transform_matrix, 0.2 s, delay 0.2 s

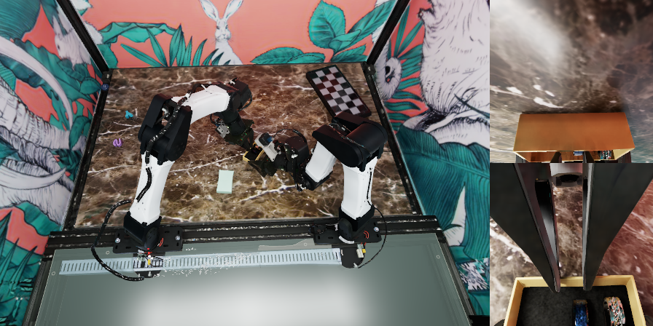R 284 -45 19, 54 71 -45, 79 -61 0, 75. L 304 -16 40, -27 -40 -87, 80 -59 3, 16. Camera -182 27 844, 47 -3 -88, -5 -100 1
right matrix: 0.277 0.794 0.542 0.284 0.355 -0.608 0.710 -0.045 0.893 -0.004 -0.450 0.019; gripper: 0.075
left matrix: 0.530 0.804 -0.269 0.304 0.696 -0.594 -0.404 -0.016 -0.485 0.026 -0.874 0.040; gripper: 0.016

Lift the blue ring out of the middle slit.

right matrix: 0.278 0.792 0.544 0.285 0.354 -0.611 0.709 -0.046 0.893 -0.005 -0.450 0.020; gripper: 0.073
left matrix: 0.551 0.797 -0.247 0.302 0.681 -0.601 -0.419 -0.028 -0.482 0.063 -0.874 0.046; gripper: 0.017
